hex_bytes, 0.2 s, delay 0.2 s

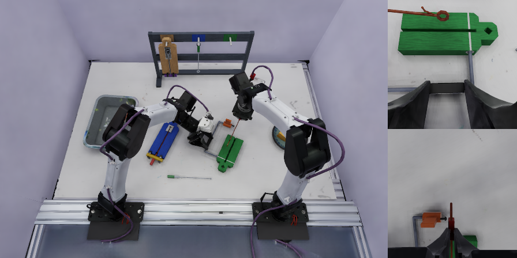R 186 872 509, 17 90 41, 90 4 -44, 7. L 55 928 421, 81 44 -39, -41 -5 -91, 48. Camera 966, -1 89 46, 100 1 0

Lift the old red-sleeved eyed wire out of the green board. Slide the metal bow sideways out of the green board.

89D6EC8617EF7E7841FFF800800800800800800F29
